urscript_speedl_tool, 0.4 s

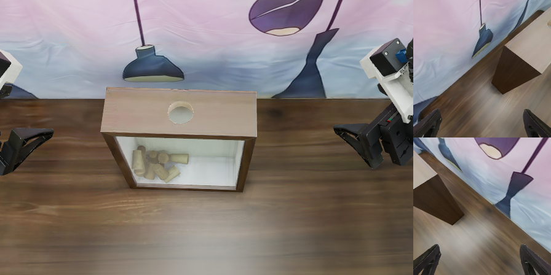R 219 565 288, -50 67 55, 73 -1 68, 93. L -254 567 284, 53 65 54, 71 1 -71, 93. Camera 859, 0 92 40, 100 0 0

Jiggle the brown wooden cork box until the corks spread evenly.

speedl(in_tool([0.045, -0.061, 0.066, 0.38, 0.27, -0.48]), a=5) # right
rq_move(0) # right
speedl(in_tool([0.023, 0.025, 0.042, -0.37, 0.30, 0.47]), a=5) # left
rq_move(0) # left
